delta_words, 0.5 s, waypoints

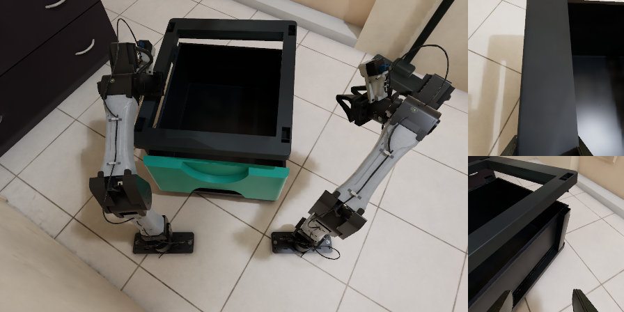R 295 582 481, -47 41 78, 86 1 51, 50. L -238 674 605, 15 70 70, 99 -8 -13, 41. Camera 994, 0 89 46, 100 0 0

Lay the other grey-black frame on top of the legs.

R left 1 tipaway 0 close 1 L left 4 down 23 near 3 tipnear 1 tipleft 5 close 41
